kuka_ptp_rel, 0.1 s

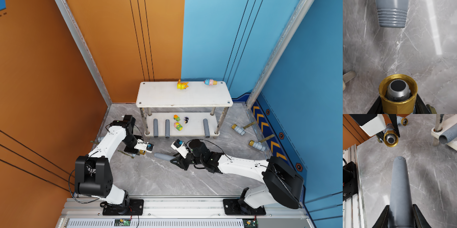R joints 52 84 41 8 -20 6, 205 49 129, 21 81 -54, 87 -41 -28, 33. L joints -4 88 67 -67 14 102, 263 243 116, 1 -24 -97, -95 29 -8, 40. Camera -124 53 893, 65 1 -76, 0 -100 -1

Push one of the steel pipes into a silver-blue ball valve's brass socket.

R: PTP_REL {A1 0.16, A2 0.74, A3 0.54, A4 0.16, A5 0.05, A6 0.05}
R: GRIP(0.0)
L: PTP_REL {A1 0.05, A2 0.16, A3 0.11, A4 -0.09, A5 0.01, A6 0.14}
L: GRIP(0.0)
